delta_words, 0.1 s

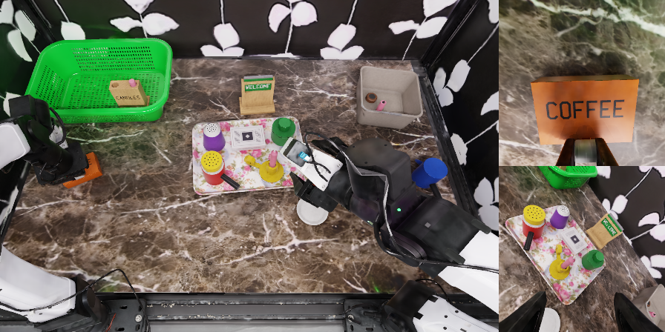R 112 500 265, -44 55 71, 56 -45 70, 65. L -416 677 321, -9 98 17, 89 0 45, 19. Camera 719, 1 89 45, 100 -1 0

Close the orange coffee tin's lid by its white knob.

R right 0 tipaway 0 open 1 L right 2 up 1 away 5 tipaway 1 close 13
